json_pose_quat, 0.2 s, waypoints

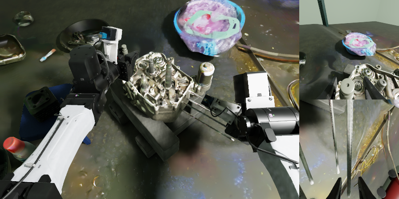R 287 -212 224, 52 -23 -82, 68 -47 56, 29. L 458 118 328, 90 -40 -16, -41 -91 1, 46. Camera -15 -7 738, 58 10 -81, 6 -99 -8
{"right": {"position": [0.287, -0.212, 0.224], "rotation": [0.236, 0.839, 0.455, 0.183], "gripper": 0.029}, "left": {"position": [0.458, 0.118, 0.328], "rotation": [0.138, 0.747, -0.157, 0.631], "gripper": 0.046}}

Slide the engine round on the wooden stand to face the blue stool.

{"right": {"position": [0.287, -0.212, 0.223], "rotation": [0.236, 0.838, 0.454, 0.187], "gripper": 0.000}, "left": {"position": [0.459, 0.120, 0.328], "rotation": [0.133, 0.747, -0.156, 0.632], "gripper": 0.000}}
